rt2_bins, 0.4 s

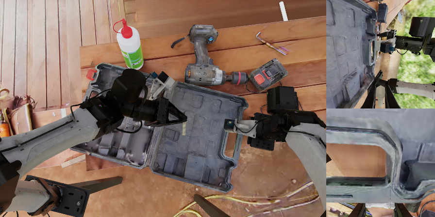R 324 -261 28, 3 4 -100, 100 0 3, 39. L 298 -23 148, 6 -92 -38, 3 -38 93, 15. Camera 157 -1 769, 25 5 -97, 22 -98 0

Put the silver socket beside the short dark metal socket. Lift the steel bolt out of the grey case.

0 128 129 123 128 133 128 105 128 128 128 128 128 128 255
